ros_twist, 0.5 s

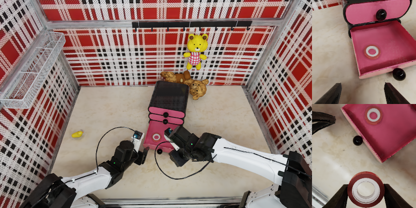R 218 -34 129, 33 25 -91, 63 -77 1, 51. L 281 130 85, 75 -40 -54, -47 -88 0, 63. Camera -124 61 896, 63 -1 -77, -1 -100 0

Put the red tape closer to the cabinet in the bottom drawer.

right_twist: {linear: {x: 0.212, y: -0.003, z: -0.097}, angular: {x: -0.08, y: 0.05, z: 0.92}}
right_gripper: {position: 0.036}
left_twist: {linear: {x: 0.000, y: 0.000, z: -0.001}, angular: {x: 0.00, y: 0.00, z: 0.00}}
left_gripper: {position: 0.063}
